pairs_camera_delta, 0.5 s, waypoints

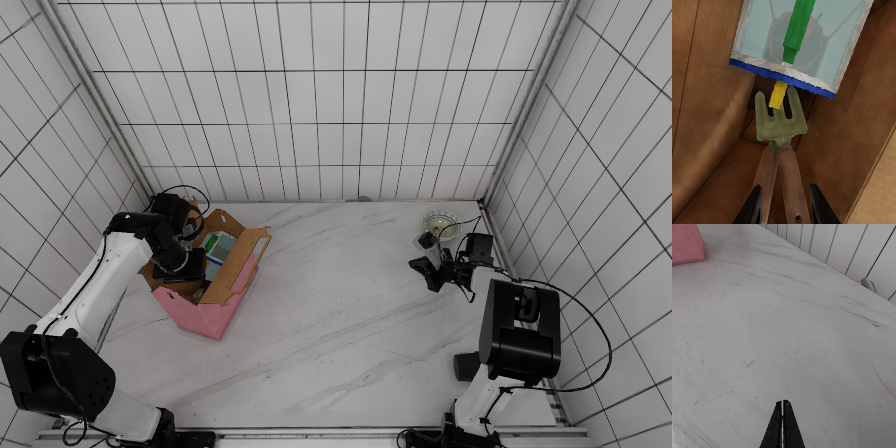R 209 110 949, -68 -7 73, 61 -62 50, 0. L -330 123 824, 0 46 89, 100 -5 3, 32. Camera 898, -1 -66 -75

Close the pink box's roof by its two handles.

R: position x=+0 y=+0 z=+0 rotation rx=-0.1 ry=+0.0 rz=+0.1 | L: position x=-5 y=-32 z=-70 rotation rx=+18.6 ry=+8.2 rz=+8.4 grip=+1
